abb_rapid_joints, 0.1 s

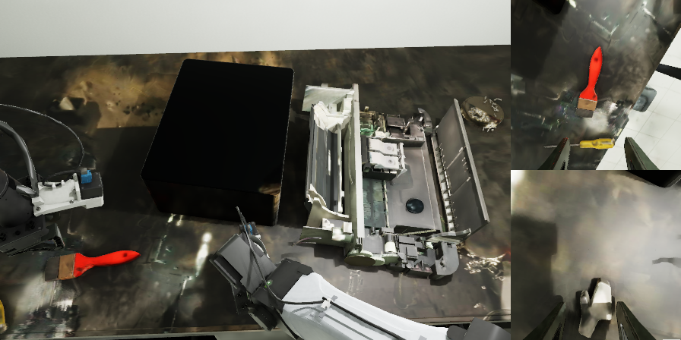R joints 46 102 59 -29 10 31, 280 13 21, 34 9 -94, 23 -97 -1, 50. L joints 21 109 111 -92 6 89, 331 337 189, 3 -9 -100, -93 -37 1, 52. Camera 100 24 699, 55 -2 -83, -4 -100 0
T_ROB_R: MoveAbsJ [45.6,102.3,59.4,-29.4,10.5,31.0], vmax, fine, tool0;
T_ROB_R: g_MoveTo 49.8;
T_ROB_L: MoveAbsJ [20.9,108.9,110.6,-92.0,5.8,89.1], vmax, fine, tool0;
T_ROB_L: g_MoveTo 51.8;

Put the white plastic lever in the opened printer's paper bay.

T_ROB_R: MoveAbsJ [44.9,103.6,57.8,-27.4,9.8,29.4], vmax, fine, tool0;
T_ROB_R: g_MoveTo 50.1;
T_ROB_L: g_MoveTo 52.4;
